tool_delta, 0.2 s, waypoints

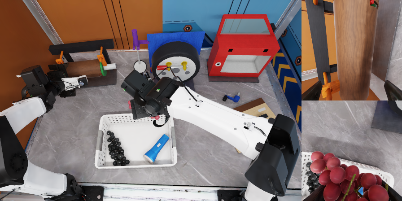R -44 566 296, -18 91 38, 97 9 24, 79. L -389 577 477, 9 48 87, 5 87 -49, 98. Camera 720, -5 86 50, 100 6 0

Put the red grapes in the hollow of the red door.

R532558445511518508459 L500500500500500500501
